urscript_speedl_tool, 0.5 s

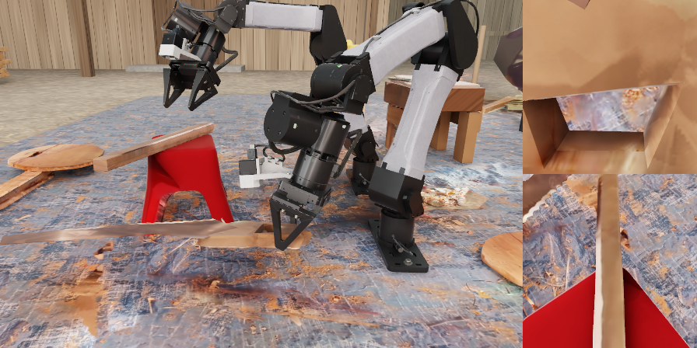R -172 132 884, -33 69 -64, -90 -2 44, 60. L 45 298 607, -32 95 -4, 32 15 93, 84. Camera 384, 0 31 95, 100 0 0

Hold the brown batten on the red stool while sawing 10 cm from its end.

speedl(in_tool([0.001, 0.000, -0.001, 0.00, 0.00, 0.00]), a=5) # right
rq_move(88) # right
speedl(in_tool([-0.042, 0.017, 0.063, -0.15, -0.01, -0.12]), a=5) # left
rq_move(134) # left
